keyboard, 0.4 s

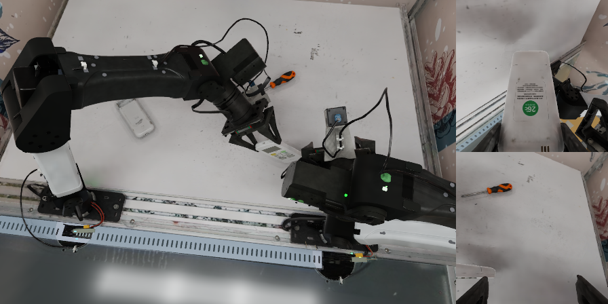R 216 549 240, 18 58 79, 96 -29 0, 81. L 85 594 264, 63 66 -42, 72 -69 1, 55. Camera 719, 0 93 38, 100 0 0

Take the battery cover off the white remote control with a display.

R> d42 f2 w21 k7 e11 j6 L> d21 f11 w1 i15 e1 l1 x10
